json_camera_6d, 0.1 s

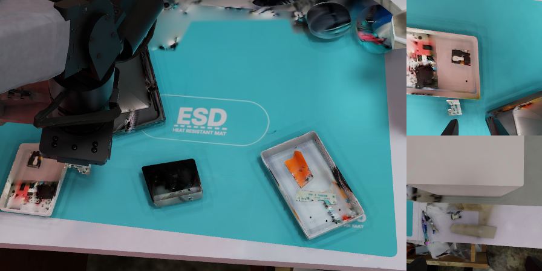R 405 -70 424, 10 -1 99, 99 1 -10, 92. L -134 5 766, -16 35 92, 8 -92 37, 31. Camera 703, -11 -46 -88
{"right": {"position": [0.405, -0.070, 0.424], "rotation": [0.012, -1.000, -0.008, 0.995, 0.013, -0.104], "gripper": 0.092}, "left": {"position": [-0.134, 0.005, 0.766], "rotation": [-0.983, -0.137, -0.121, 0.083, -0.925, 0.371], "gripper": 0.031}}

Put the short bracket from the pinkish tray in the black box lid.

{"right": {"position": [0.405, -0.070, 0.424], "rotation": [0.012, -1.000, -0.008, 0.995, 0.013, -0.104], "gripper": 0.092}, "left": {"position": [-0.137, 0.018, 0.767], "rotation": [-0.984, -0.132, -0.118, 0.072, -0.908, 0.413], "gripper": 0.032}}
